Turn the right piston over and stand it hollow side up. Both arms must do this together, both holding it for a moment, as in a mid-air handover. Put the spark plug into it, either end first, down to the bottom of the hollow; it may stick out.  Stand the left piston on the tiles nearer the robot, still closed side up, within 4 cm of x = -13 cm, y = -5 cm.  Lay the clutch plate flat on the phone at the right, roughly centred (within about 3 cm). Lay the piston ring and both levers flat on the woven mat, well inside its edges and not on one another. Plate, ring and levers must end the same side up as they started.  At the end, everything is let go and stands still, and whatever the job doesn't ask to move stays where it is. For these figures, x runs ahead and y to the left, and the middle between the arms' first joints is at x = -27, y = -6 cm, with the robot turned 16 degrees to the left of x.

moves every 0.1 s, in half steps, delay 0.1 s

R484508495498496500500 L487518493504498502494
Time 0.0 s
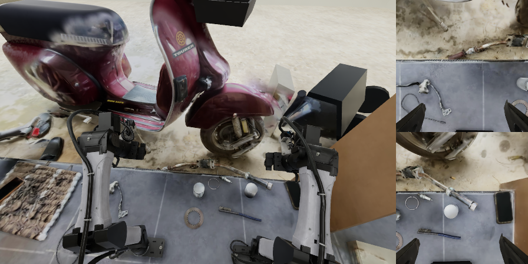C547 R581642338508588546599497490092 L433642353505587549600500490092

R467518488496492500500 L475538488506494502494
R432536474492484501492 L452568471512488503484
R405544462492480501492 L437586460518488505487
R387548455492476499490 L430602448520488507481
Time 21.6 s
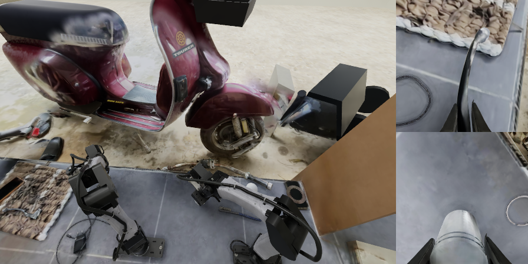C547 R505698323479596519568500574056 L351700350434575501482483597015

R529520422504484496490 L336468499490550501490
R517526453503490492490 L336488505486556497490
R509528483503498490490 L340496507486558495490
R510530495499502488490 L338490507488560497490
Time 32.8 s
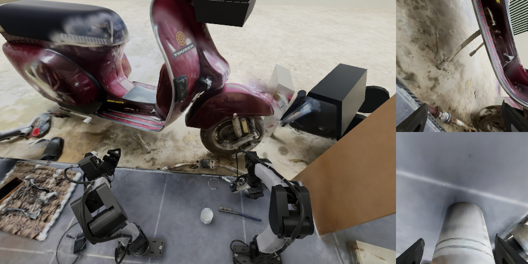C547 R572709339516599501484502599061 L393682377502538592546418533085

R498506504500500500460 L508486499
R498506504500500500460 L508486499
R498506504500500500460 L508486499
R498506504500502500460 L508488499
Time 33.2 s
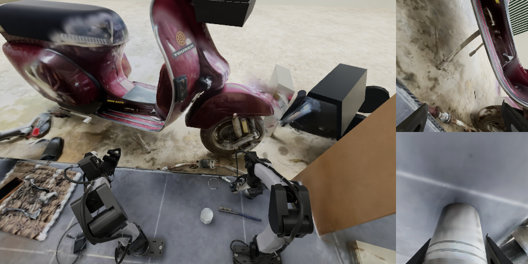C547 R572709339516599501484502599058 L393681377502538593546418532085

R498506504 L506494500
R498504504 L504498500
R498506504
R498506504
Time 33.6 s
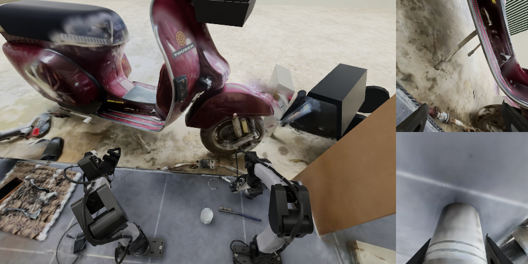C547 R572709339516599501484502599058 L394681377503537593546417531085

R498504504
R498506504
R498504504
R498504504
R498506504
R498506504
R498506504
R498504504
R498506504
R498504504
R498504504
R498504504
R498504504
R498504504
R499474508512500499490 L528498500504508494500
R497444514524500500490 L558496500505516490500
R479406521539502511490 L608492497509528479500
R462374531551506521490 L640488497510538471500
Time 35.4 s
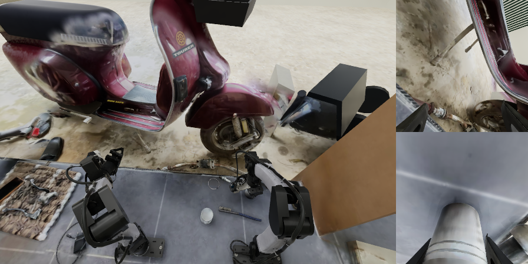C547 R571705340516598507484496599058 L402680377512535593545415526085

R432384533541510547490 L658486492512542465500
R410402534527512570490 L664486487512544463500
R390418535518514585490 L665492479503546460500
R380418536514514593490 L663494475495548458500
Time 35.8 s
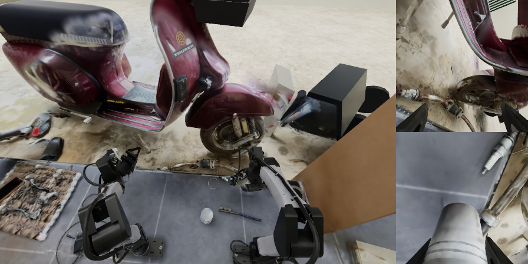C547 R561693343493598520492479597058 L430677376540523589536407508085

R376418534512514597490 L660494469491548458500
R374416532511514602490 L658492465491548460500
R372414533511514604490 L658494460486548463500
R372412529507514604490 L653496456482550463500
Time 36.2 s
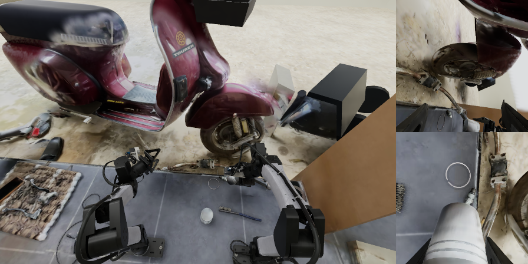C547 R544685349454584529509472596058 L458674371567513573520402499085

R375418512499512602490 L647500452476550466500
R378418502495510603490 L641508451470550470500
R387416489492506593490 L625514452468546474500
R402416478488502585490 L610510459472540478500
